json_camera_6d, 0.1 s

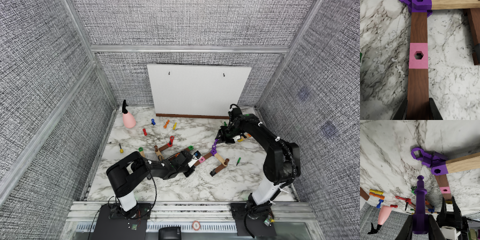R 222 122 880, -49 50 72, 16 86 -48, 19. L 77 274 897, 57 18 80, 55 65 -53, 26. Camera 886, 0 -64 -77
{"right": {"position": [0.222, 0.122, 0.880], "rotation": [0.858, 0.121, 0.500, 0.161, 0.860, -0.484], "gripper": 0.019}, "left": {"position": [0.077, 0.274, 0.897], "rotation": [0.616, -0.740, -0.271, 0.547, 0.649, -0.529], "gripper": 0.026}}

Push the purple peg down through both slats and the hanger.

{"right": {"position": [0.219, 0.137, 0.878], "rotation": [0.856, 0.237, 0.460, 0.097, 0.800, -0.592], "gripper": 0.006}, "left": {"position": [0.075, 0.273, 0.903], "rotation": [0.621, -0.742, -0.253, 0.560, 0.645, -0.519], "gripper": 0.000}}
